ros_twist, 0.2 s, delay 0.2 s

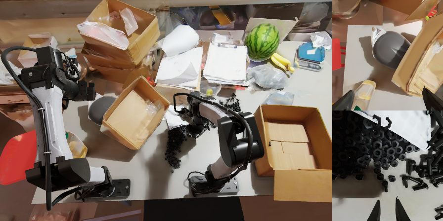R 225 -178 40, -1 -1 -100, 65 -76 0, 19. L 273 280 312, 48 2 -88, 3 -100 -1, 92. Camera -177 -34 865, 55 0 -83, -3 -100 -2

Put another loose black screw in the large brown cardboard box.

right_twist: {linear: {x: -0.002, y: -0.003, z: -0.032}, angular: {x: 0.00, y: 0.00, z: 0.00}}
right_gripper: {position: 0.018}
left_twist: {linear: {x: 0.000, y: 0.000, z: 0.000}, angular: {x: 0.00, y: 0.00, z: 0.00}}
left_gripper: {position: 0.092}
